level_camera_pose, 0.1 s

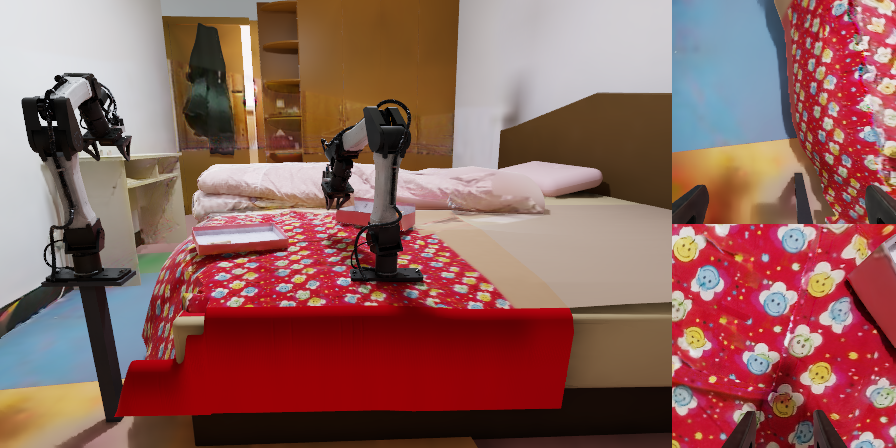R -12 279 1292, -20 90 39, 90 2 43, 35. L -731 97 1222, -1 88 47, 100 1 0, 94. Camera 404, 0 26 97, 100 0 0
R497570573480590539590502543035 L317524555499588547600501500094

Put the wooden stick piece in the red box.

R478567566460585535568502573040
